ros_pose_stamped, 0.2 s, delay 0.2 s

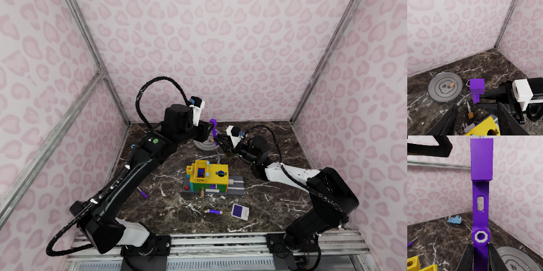R 366 -3 278, 55 84 6, 83 -55 7, 16. L 337 49 389, 70 -58 -41, -55 -81 21, 49. Camera -140 64 874, 66 -1 -75, -2 -100 0
right_pose: {position: {x: 0.3662, y: -0.0028, z: 0.2783}, orientation: {x: -0.592, y: -0.348, z: -0.651, w: 0.324}}
right_gripper: {position: 0.0156}
left_pose: {position: {x: 0.3373, y: 0.0487, z: 0.3889}, orientation: {x: 0.818, y: -0.194, z: 0.485, w: 0.243}}
left_gripper: {position: 0.0488}

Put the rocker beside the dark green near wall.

right_pose: {position: {x: 0.3668, y: -0.0025, z: 0.2781}, orientation: {x: -0.592, y: -0.347, z: -0.651, w: 0.325}}
right_gripper: {position: 0.0000}
left_pose: {position: {x: 0.3472, y: 0.0414, z: 0.3858}, orientation: {x: 0.817, y: -0.195, z: 0.486, w: 0.242}}
left_gripper: {position: 0.0499}
